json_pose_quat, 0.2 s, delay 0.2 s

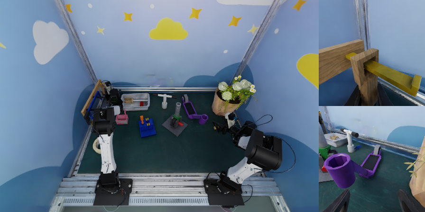R 366 -342 136, 81 57 -15, 58 -81 3, 70. L 623 458 180, 76 65 2, 65 -76 -2, 24. Camera -142 54 870, 65 0 -76, 0 -100 0
{"right": {"position": [0.366, -0.342, 0.136], "rotation": [0.189, -0.717, -0.243, -0.626], "gripper": 0.070}, "left": {"position": [0.623, 0.458, 0.180], "rotation": [0.252, -0.658, -0.236, -0.670], "gripper": 0.024}}

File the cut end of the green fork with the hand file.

{"right": {"rotation": [0.189, -0.717, -0.242, -0.625]}, "left": {"position": [0.625, 0.463, 0.175], "rotation": [0.250, -0.655, -0.239, -0.672], "gripper": 0.000}}
